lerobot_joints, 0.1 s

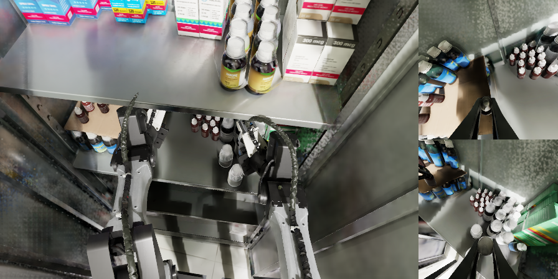R joints 5 70 50 -14 -21 -22, 367 -40 199, 74 41 -53, 55 -83 13, 23. L joints 19 84 56 -5 12 34, 424 232 177, 84 6 -55, -18 -91 -38, 19. Camera -3 9 843, 50 7 -87, 14 -99 0
{"right_j1.pos": 4.5, "right_j2.pos": 70.2, "right_j3.pos": 49.6, "right_j4.pos": -13.8, "right_j5.pos": -20.9, "right_j6.pos": -22.5, "right_grip.pos": 24, "left_j1.pos": 19.1, "left_j2.pos": 84.5, "left_j3.pos": 55.6, "left_j4.pos": -5.2, "left_j5.pos": 11.8, "left_j6.pos": 34.5, "left_grip.pos": 20}

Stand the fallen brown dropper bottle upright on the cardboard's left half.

{"right_j1.pos": 5.2, "right_j2.pos": 70.1, "right_j3.pos": 49.9, "right_j4.pos": -15.7, "right_j5.pos": -37.8, "right_j6.pos": -26.9, "right_grip.pos": 16, "left_j1.pos": 23.9, "left_j2.pos": 83.7, "left_j3.pos": 54.5, "left_j4.pos": 4.2, "left_j5.pos": 9.3, "left_j6.pos": 20.9, "left_grip.pos": 12}
